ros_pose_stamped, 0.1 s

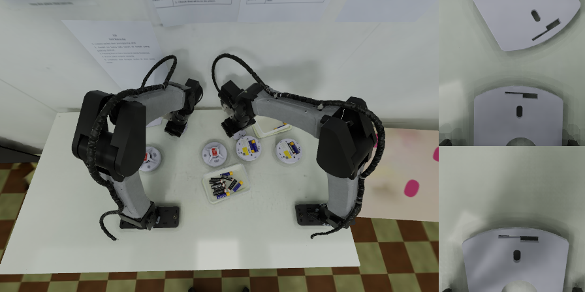R 340 -7 14, 9 6 -99, 52 -85 0, 79. L 358 251 15, 11 41 -91, 96 -27 -1, 79. Camera 45 73 627, 34 -1 -94, -1 -100 1
right_pose: {position: {x: 0.3405, y: -0.0072, z: 0.0136}, orientation: {x: -0.961, y: -0.272, z: -0.053, w: 0.016}}
right_gripper: {position: 0.0793}
left_pose: {position: {x: 0.3575, y: 0.2508, z: 0.0146}, orientation: {x: -0.780, y: -0.587, z: -0.168, w: 0.134}}
left_gripper: {position: 0.0793}

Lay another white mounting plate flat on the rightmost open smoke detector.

right_pose: {position: {x: 0.3415, y: -0.0088, z: 0.0076}, orientation: {x: -0.961, y: -0.271, z: -0.050, w: 0.013}}
right_gripper: {position: 0.0800}
left_pose: {position: {x: 0.3575, y: 0.2480, z: 0.0076}, orientation: {x: -0.786, y: -0.583, z: -0.160, w: 0.129}}
left_gripper: {position: 0.0798}
